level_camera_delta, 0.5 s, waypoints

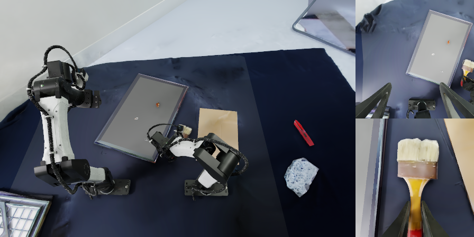R -4 935 396, 17 85 50, 95 0 -32, 22. L -371 648 470, 0 89 46, 100 0 0, 94. Camera 956, 0 86 52, 100 0 0

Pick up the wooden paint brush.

R503502504505503497478
